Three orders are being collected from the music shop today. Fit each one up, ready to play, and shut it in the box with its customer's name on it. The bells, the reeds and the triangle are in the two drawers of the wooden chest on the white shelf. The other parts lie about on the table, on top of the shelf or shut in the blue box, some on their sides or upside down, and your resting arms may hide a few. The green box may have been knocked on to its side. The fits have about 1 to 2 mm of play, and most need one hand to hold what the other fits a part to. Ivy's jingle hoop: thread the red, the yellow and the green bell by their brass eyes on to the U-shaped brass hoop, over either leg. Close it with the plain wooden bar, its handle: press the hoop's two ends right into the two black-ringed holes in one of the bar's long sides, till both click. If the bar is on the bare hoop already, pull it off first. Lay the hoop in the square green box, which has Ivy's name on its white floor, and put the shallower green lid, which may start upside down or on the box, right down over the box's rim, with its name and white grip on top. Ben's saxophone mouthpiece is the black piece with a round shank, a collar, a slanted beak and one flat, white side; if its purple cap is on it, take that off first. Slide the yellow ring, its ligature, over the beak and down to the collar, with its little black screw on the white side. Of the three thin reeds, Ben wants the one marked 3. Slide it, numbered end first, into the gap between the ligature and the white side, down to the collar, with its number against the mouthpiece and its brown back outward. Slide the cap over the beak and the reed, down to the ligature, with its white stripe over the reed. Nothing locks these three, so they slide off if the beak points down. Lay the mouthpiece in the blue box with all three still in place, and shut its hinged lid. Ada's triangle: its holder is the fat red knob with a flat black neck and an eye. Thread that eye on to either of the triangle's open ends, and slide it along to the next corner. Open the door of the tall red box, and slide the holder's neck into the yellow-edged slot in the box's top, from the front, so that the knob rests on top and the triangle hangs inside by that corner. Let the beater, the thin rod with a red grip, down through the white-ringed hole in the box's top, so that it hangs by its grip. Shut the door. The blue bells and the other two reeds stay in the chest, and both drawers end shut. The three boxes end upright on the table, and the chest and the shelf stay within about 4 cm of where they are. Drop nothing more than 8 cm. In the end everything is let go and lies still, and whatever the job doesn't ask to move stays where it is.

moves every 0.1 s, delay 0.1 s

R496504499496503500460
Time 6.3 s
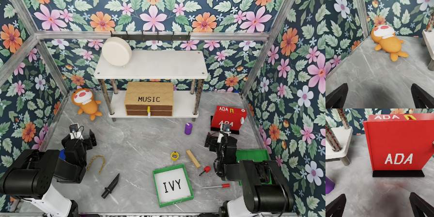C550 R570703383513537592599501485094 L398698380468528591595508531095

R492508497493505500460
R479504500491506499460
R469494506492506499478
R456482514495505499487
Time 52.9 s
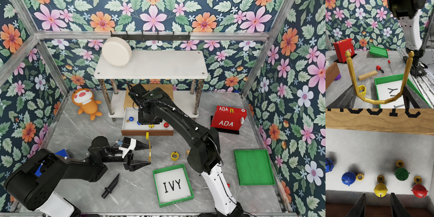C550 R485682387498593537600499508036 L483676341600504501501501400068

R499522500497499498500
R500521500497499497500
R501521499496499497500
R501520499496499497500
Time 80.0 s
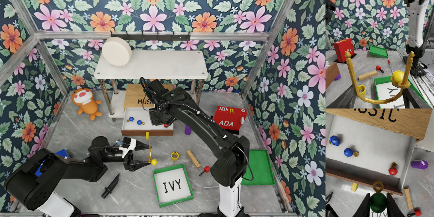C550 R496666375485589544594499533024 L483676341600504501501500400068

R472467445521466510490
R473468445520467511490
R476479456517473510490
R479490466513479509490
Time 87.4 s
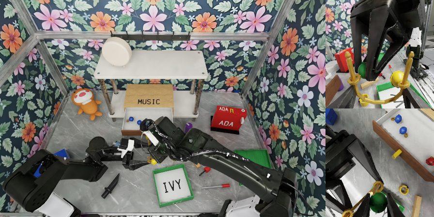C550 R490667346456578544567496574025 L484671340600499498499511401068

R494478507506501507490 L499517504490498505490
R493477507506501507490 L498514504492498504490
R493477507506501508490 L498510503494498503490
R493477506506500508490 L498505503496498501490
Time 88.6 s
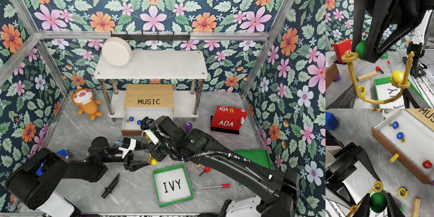C550 R489665347454575548568496573025 L484676341600503501501501400068

R497494501
R498501501 L501500496
R497508502 L502498492503504500490
R497511502 L502497492503505500490
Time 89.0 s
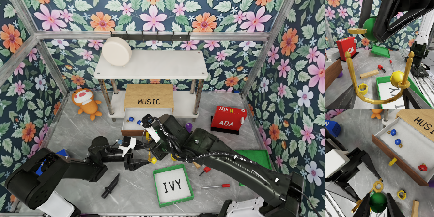C550 R489660347450571550569496573025 L483677343600504504504498400068

R497511502498500498490 L502497493503504500490
R498510501 L501496494504503499490
R499507500 L501495496504502499490
R501505500 L501495496503502499490
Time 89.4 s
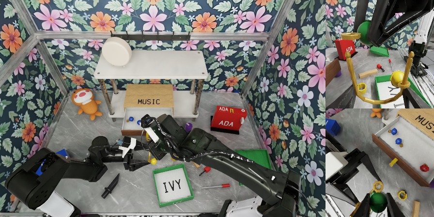C550 R488662348451572550569496573025 L483677342600505503503498400068

R501503500 L501495497503501499490
R501503499 L501495499
R501504499 L500495500
R501503499 L500496500
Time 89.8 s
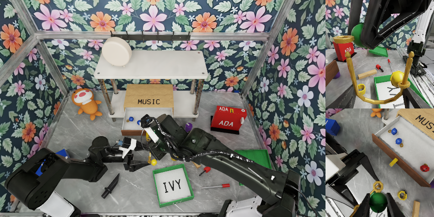C550 R488662348451572550569496573025 L483677341600505501501499400068

R501503499 L500497501
R500502499 L500498501
R501502499
hold
hold
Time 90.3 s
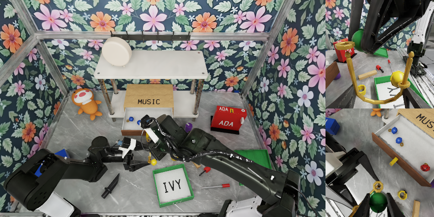C550 R488662348452572549568496573025 L483676341600505501501500400068

hold
hold
R497498499498500504490
R495496498495499507490
R495496498496499507490
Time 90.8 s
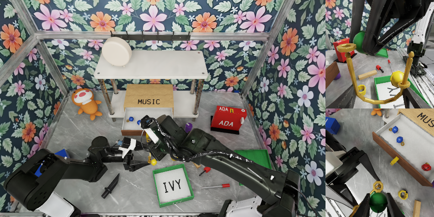C550 R488663347451573548568498573025 L483676341600504501501500400068

R496494500495500510490
R497493500494500512490
R500492501494501512490
R502491501495502511490
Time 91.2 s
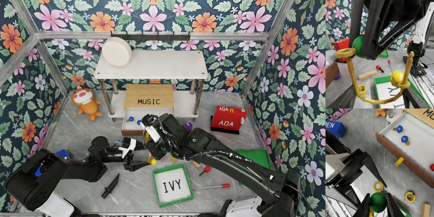C550 R487663348446572544568508573025 L483676341600504501501500400068

R502493501498501507490
R502495501500501505490
R501497501501501503490
R502498501
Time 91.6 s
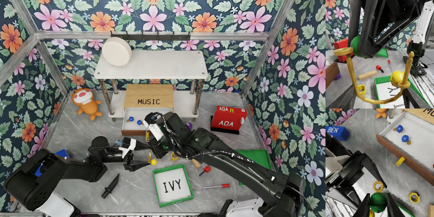C550 R487664348442570542569514571025 L483676341600504501501500400068

R502499501
R502501500
R502503500501500501490
R502506500
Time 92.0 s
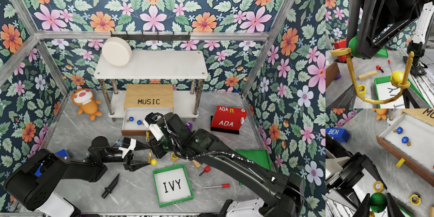C550 R487664348441569543569514571025 L483676341600504501501500400068

R503506500
R503509499
R504511498
R505513497498500498490
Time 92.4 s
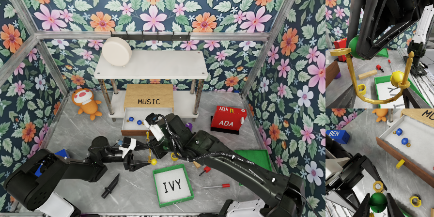C550 R486664349440567544569514571025 L483677341600505502502499400068

R505513497497500497490 L500498500
R505513497497500496490 L500498500
R505513497497500496490 L500498500
R505513497497500496490 L500498500
R505513497497500496490 L500498500
R505513496497500496490 L500498499
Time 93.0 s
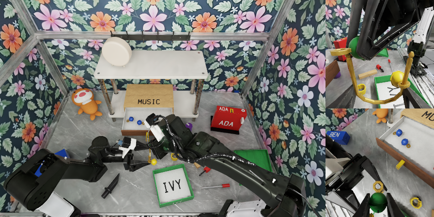C550 R486664349439566545568514571025 L483677341600505502502499400068

R505512496497500496490 L500498499
R505512496497500496490 L501498499
R505512496496500496490 L501498499
R505512496496500496490 L500498499
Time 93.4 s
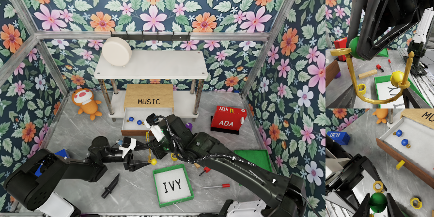C550 R486664349439565545568514571025 L483677341600505502502499400068

R507509494495500495490 L500498499
R509506493494500493490 L500498499
R508495494495500494490 L500497499
R507484496496500495490 L500497501
R504485499499500498490 L499498503
R500486502501500501490 L499500503
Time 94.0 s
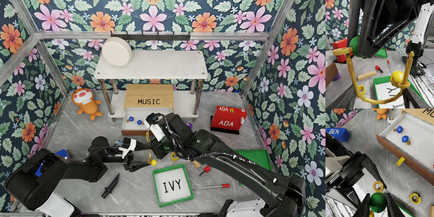C550 R488663348442569542569515571025 L484676340600504500500501400068

R499491503 L500503502
R496490505504500503490 L499509501494499503490
R496491505504500504490 L499511501493499503490
R496489505504500504490 L499511501493499503490
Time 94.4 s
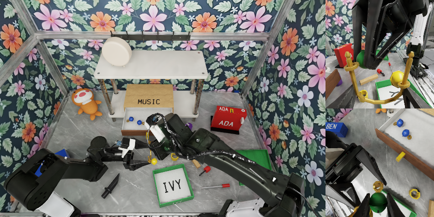C550 R489665346444573540569514571025 L484673341600501500500506400068

R496487505504500504490 L499511501494499503490
R496484506505500505490 L499510501494499503490
R496484506505500505490 L499509501495499502490
R495483505505500505490 L499508501496499502490
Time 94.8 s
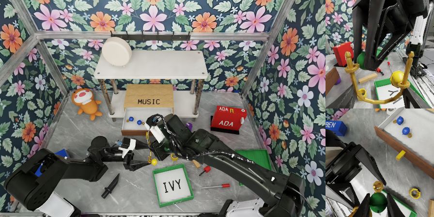C550 R489667346444573539569514571025 L484674340600502499499504400068

R495482505505500505490 L499506501497499501490
R495482505505500505490 L499505501497499501490
R495482505505500505490 L499504501
R496483505505500505490 L499502501
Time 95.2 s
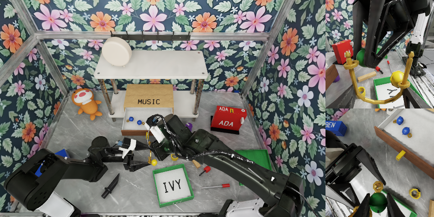C550 R489667347444573540569514571025 L484676340600504500500501400068

R496484504504500504490
R497486503504500504490
R498490502503500502490
R499496501 L501500498
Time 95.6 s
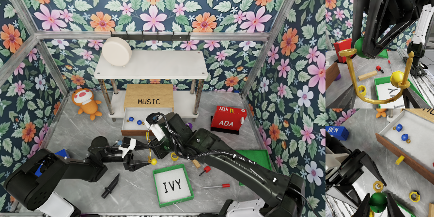C550 R488663348442570542569514571025 L483676341600504502502500400068

L501500498
L501500498
L501499498
L501499498
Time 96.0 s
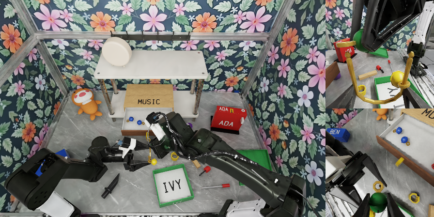C550 R488662348441569543569514571025 L483676341600504502502500400068

L501498498
L501498499
L500498499
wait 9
R503501501502501497490
R505502502505501494490
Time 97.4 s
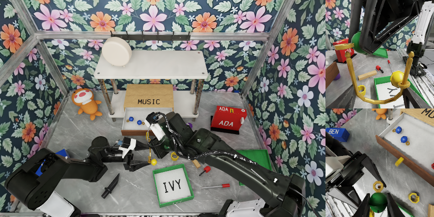C550 R488663348442569543569514571025 L483676341600504501501500400068

R505501502507501492490
R504502499507499490490
R502502497505499492490
R502503496502499494490
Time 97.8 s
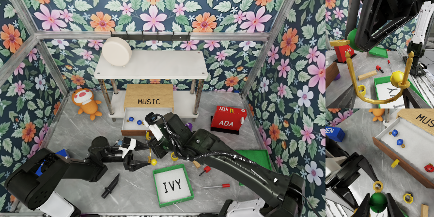C550 R488662349445569548570505572025 L483676341600504501501500400068

R503504496500499496490
R503504496500499497490
R503504496499500497490
R503504496
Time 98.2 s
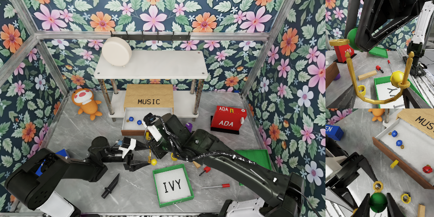C550 R488662349447569549569502572025 L483676341600504501501500400068

R503504496
R503504496
R503503497
R502502498
